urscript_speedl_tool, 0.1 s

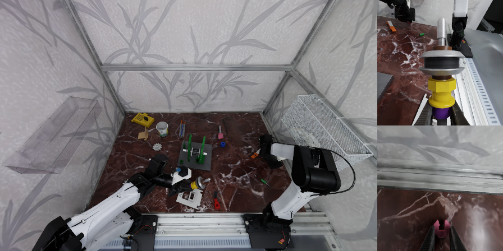R 532 772 344, 69 73 0, 6 -5 -100, 20. L 10 644 178, 92 38 -11, -4 -20 -98, 22. Camera 800, 0 77 64, 100 0 0

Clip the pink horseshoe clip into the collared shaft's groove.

speedl(in_tool([0.023, -0.004, -0.020, 0.00, 0.00, 0.00]), a=5) # right
rq_move(229) # right
speedl(in_tool([0.000, 0.000, 0.000, 0.00, 0.00, 0.00]), a=5) # left
rq_move(225) # left
